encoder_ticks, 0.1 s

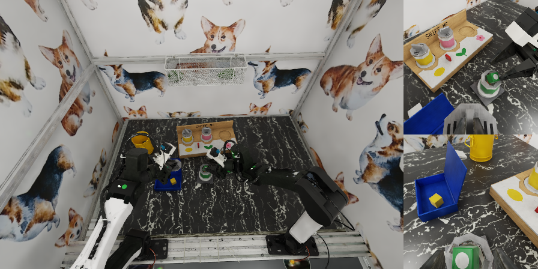R joints 39 96 49 17 -29 -17, 318 24 125, 33 84 -43, 93 -36 1, 46. L joints -14 51 48 -32 26 16, 265 169 240, 63 -58 -52, -68 -73 0, 8. Camera -119 58 878, 64 -1 -77, -3 -100 -1
2490,3135,2604,2242,1716,1860,46,1889,2624,2599,1684,2347,2232,8

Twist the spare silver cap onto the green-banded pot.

2525,3123,2574,2296,1823,1836,46,1889,2624,2599,1684,2347,2232,0
